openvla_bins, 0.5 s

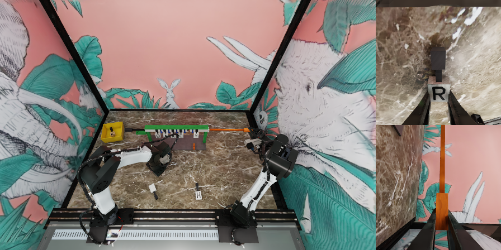R 378 28 936, -63 -61 48, 2 -63 -77, 18. L -176 280 906, -1 63 78, 76 51 -40, 29. Camera 897, 1 -63 -78

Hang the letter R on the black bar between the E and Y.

128 128 128 128 128 128 40 133 103 104 136 128 128 0
